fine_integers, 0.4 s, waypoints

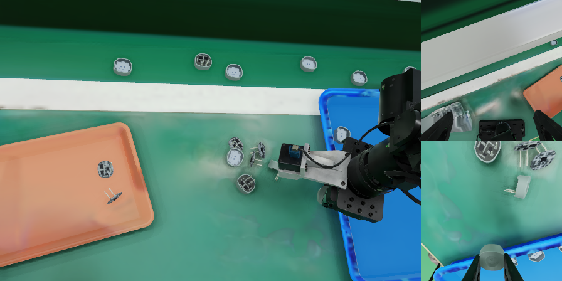R 265 -294 68, -1 0 -100, 100 1 -1, 28. L 189 353 302, 47 -1 -88, 0 -100 1, 94. Camera 0 1 705, 40 -15 -90, 25 -93 26
26504,-29444,6812,-22052,-22289,30,2759,18916,35341,30208,30422,-14,7590,9443

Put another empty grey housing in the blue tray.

26078,-38604,6219,-24124,-20419,-279,1680,18917,35334,30219,30418,-20,7597,9460
